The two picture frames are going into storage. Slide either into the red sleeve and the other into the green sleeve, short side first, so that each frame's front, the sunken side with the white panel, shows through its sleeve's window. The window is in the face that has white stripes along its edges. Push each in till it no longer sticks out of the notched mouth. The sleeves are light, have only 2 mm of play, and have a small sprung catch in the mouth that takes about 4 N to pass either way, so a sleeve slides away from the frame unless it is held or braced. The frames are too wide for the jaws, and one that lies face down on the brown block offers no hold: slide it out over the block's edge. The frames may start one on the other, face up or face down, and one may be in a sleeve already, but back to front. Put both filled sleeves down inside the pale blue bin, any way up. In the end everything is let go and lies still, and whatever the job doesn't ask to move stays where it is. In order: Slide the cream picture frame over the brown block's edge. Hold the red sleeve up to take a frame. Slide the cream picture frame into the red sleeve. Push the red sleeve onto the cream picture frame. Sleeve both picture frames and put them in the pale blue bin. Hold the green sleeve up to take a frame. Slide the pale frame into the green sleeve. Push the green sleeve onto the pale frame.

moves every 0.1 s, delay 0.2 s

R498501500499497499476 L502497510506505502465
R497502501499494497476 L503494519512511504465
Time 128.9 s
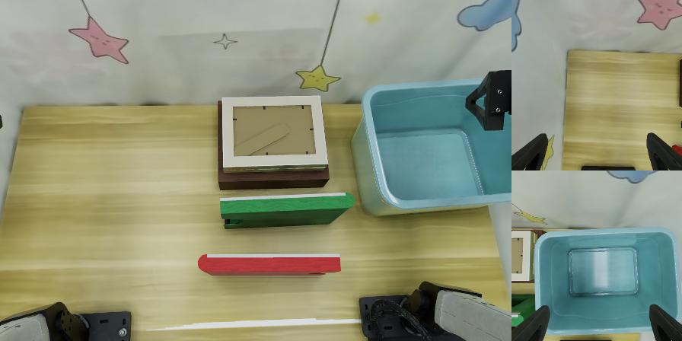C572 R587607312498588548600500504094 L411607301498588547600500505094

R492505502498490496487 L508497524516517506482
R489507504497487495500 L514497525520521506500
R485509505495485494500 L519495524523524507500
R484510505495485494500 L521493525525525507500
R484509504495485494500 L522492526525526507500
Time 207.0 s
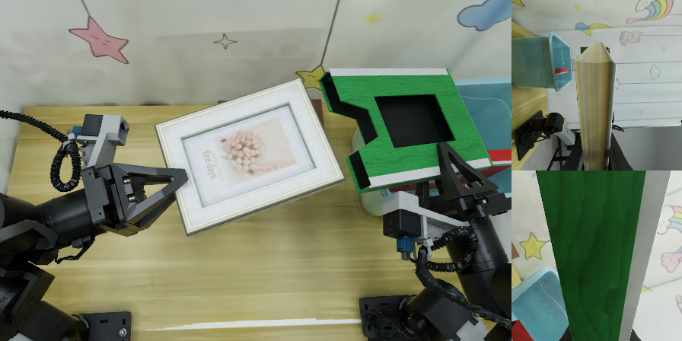C572 R559608294475498597535406507026 L483603282593494535496400495020

R509524506495508497490 L500496501
R508525506495507496490 L500497501
R507525506495507495490
R506526507494507495490
R506522506495506495490
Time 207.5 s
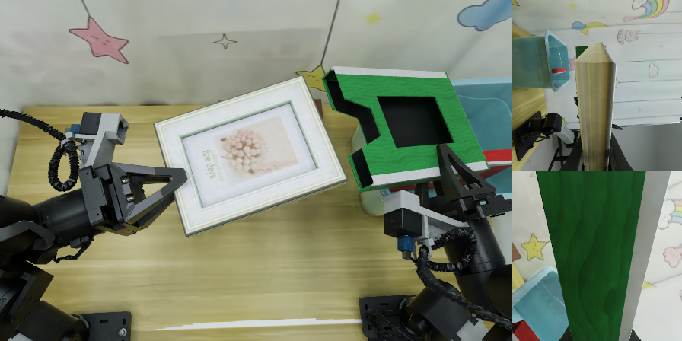C572 R560608294477498597537407506026 L483601281593493535495400493020

R505514504496504496490
R503509502497503497490
R501507501498502498490 L500501501
R501507501498501498490 L500502501
R499507501498500498490 L500502501
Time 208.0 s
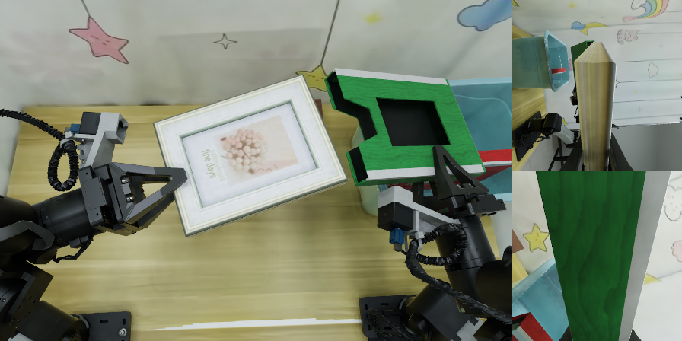C572 R562613295483501599536407507026 L483601281593493535495400493020

R499504500 L500502501
R498502500 L500502501
L500502501
hold
hold
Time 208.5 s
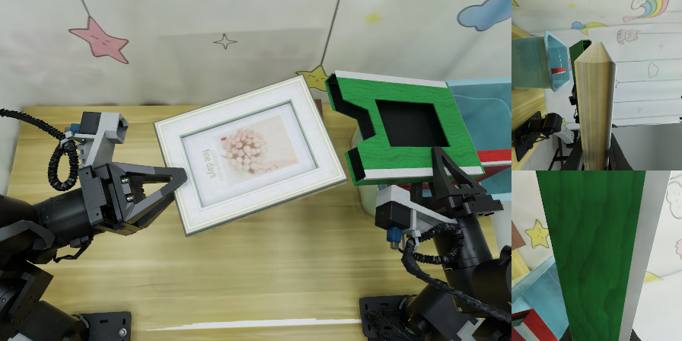C572 R562614295483503599534406508026 L483601281593493535495400493020

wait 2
R499498501 L501501505
R498497503502500501490 L503501509
R498496505 L505499513
R499494508503501501490 L506495515
R499491507503501502490 L505492514503500498490
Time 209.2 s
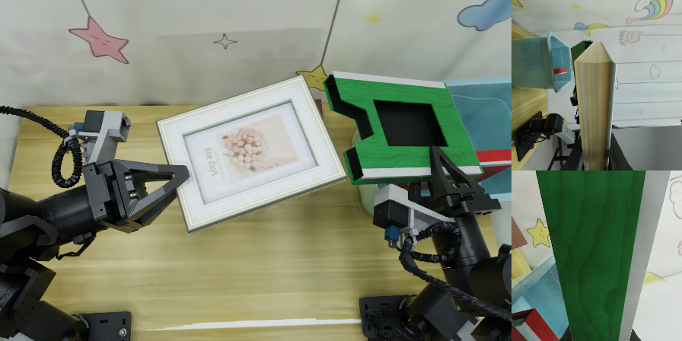C572 R562615296484504599533406509026 L484603284593496535497400497020

R496489506504500502490 L504489511504500498490
R494485502504499503490 L502489506504500498490
R493480501505499503490 L500489502504500498490
R494476500505499503490 L499491500504500498490
R497471501506500504490 L499493500503500498490
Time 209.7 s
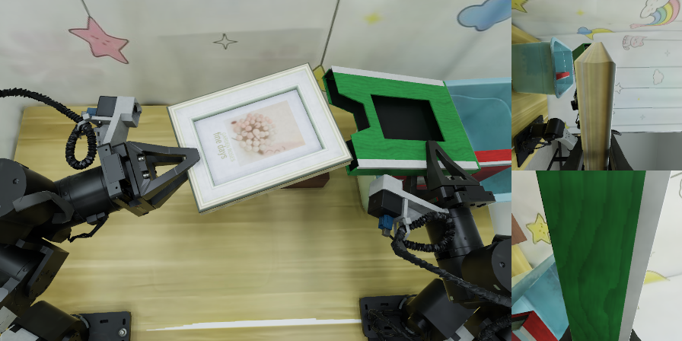C572 R560617298485507599531406512026 L486603289593496536497400497020

R500469500507501505490 L500494499503501498490
R500469501507500505490 L501495498
R499470502507500505490 L501497498
R498471503506500504490 L501499498
R497473504506499504490 L501501498
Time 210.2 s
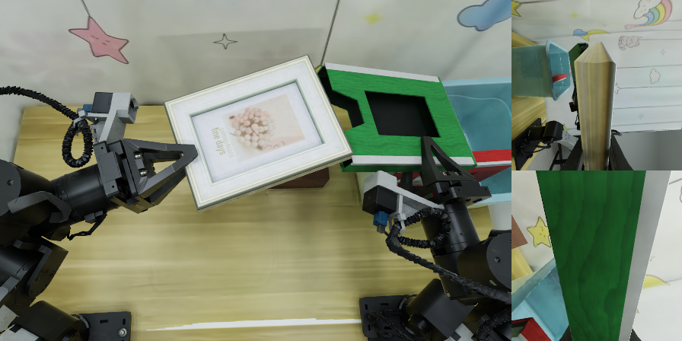C572 R559614299485507599532406511026 L486601289593493536495400493020

R497476505506499504490 L501502498
R498477504506499504490 L501502498
R498476501506499504490 L501502498
R498476500506499504490 L502502497
R499476499506499504490 L502502497
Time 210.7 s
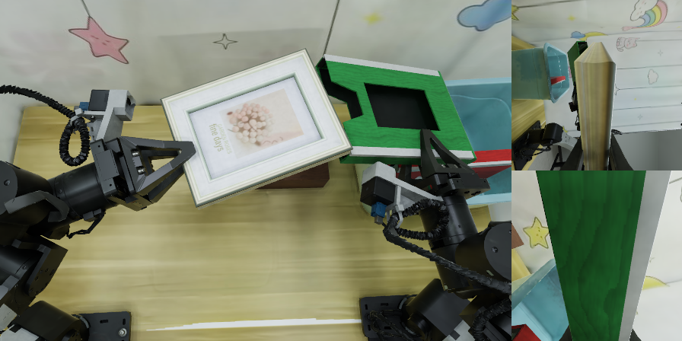C572 R559614301487507599531406511026 L485601290592492537495400493020

R499476499506499504490 L502502497
R499477499506499504490 L502502497
R499478499506499504490 L502503497
R500481499506499504490 L502505497498502502490
R500486499505499503490 L502505497498501502490
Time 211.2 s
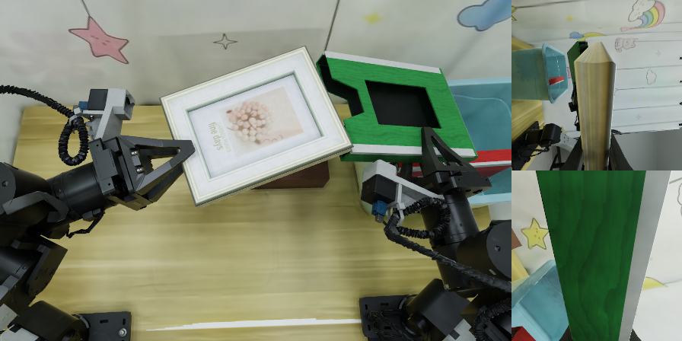C572 R558610301485504599533406509026 L485600289593491537494400492020

R500495499 L501505498
L501505499
L501505499
L501504499
L501504499
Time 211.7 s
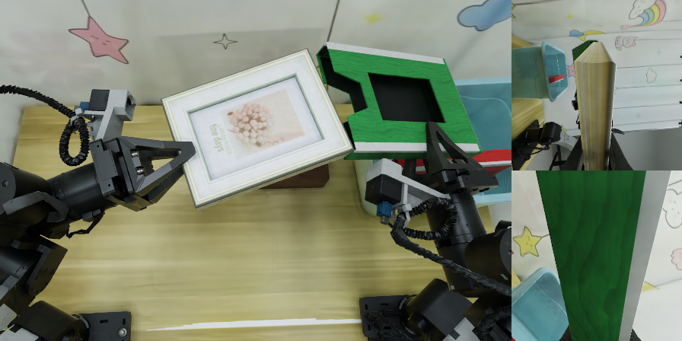C572 R558608301484502599534406507026 L485600289593492536494400493020

L500505500
L500505500
L500506500
L500505500
L500505501
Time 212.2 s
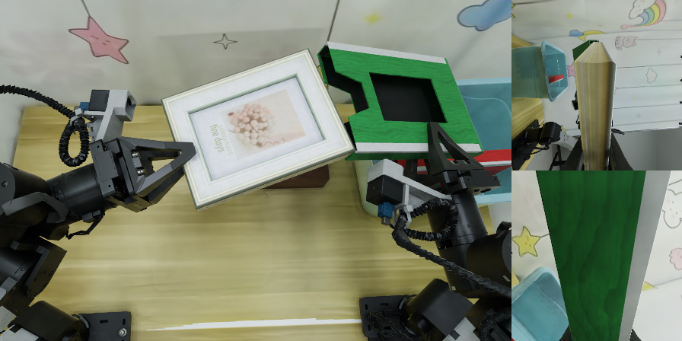C572 R558608301484501599533406506026 L486600289593492536494400493020

L500505501
L500505501
L500504501
L500503501
L500503501
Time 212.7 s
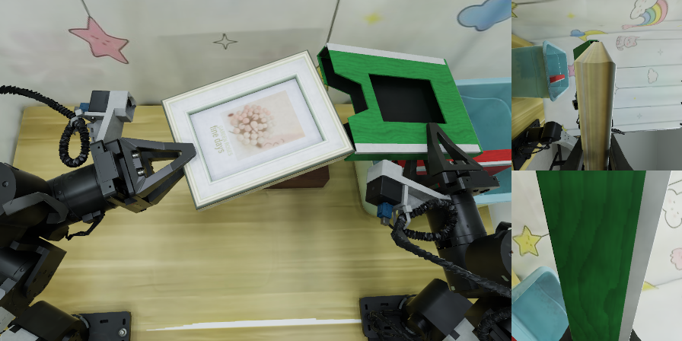C572 R558608301484501599533406507026 L486600289593493536495400493020

L500503501
L500502501
L500502501
L500502501
R500495500500500498490 L500502501
R501491500501500494490 L500502501
R501485500502500488490 L500502501
R501479500503500482490 L500502501499500500490
R500475500504500479490
R499477499503499479490 L500501500499500499490
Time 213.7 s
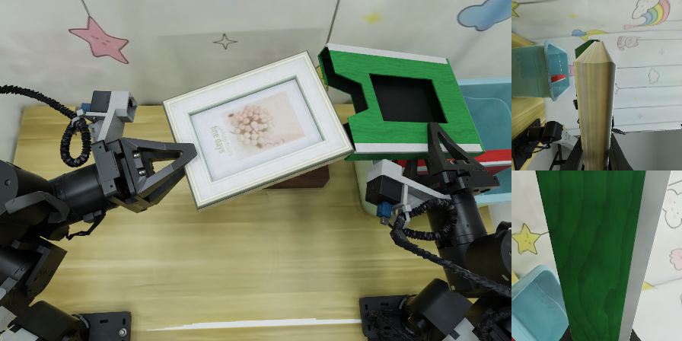C572 R559607301486501599529404505026 L486601289593493536495400494020

R499481499502499480490
R498485498501499481490 L500502500498500499490
R497486498501499482490 L500502500
R497489498500499484490
R496489499500498485490 L500501500498500499490
